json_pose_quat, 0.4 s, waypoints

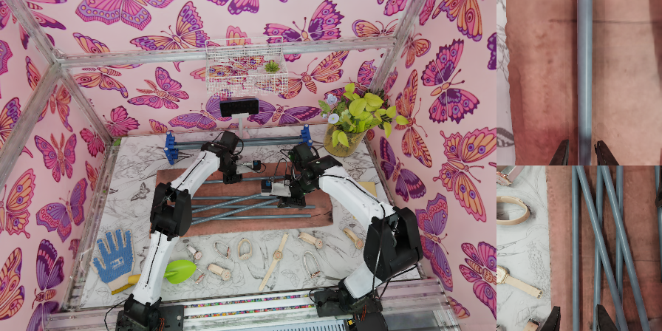R 301 -128 138, 8 45 -89, 100 -6 6, 30. L 471 1 31, 14 -35 -93, -99 2 -15, 25. Camera -97 1 943, 56 -4 -83, -8 -100 -1
{"right": {"position": [0.301, -0.128, 0.138], "rotation": [0.142, -0.702, -0.672, -0.189], "gripper": 0.030}, "left": {"position": [0.471, 0.001, 0.031], "rotation": [0.073, 0.679, -0.709, 0.176], "gripper": 0.025}}

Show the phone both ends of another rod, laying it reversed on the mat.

{"right": {"position": [0.324, -0.126, 0.114], "rotation": [0.140, -0.655, -0.725, -0.163]}, "left": {"position": [0.462, 0.003, 0.062], "rotation": [0.082, 0.678, -0.713, 0.161]}}
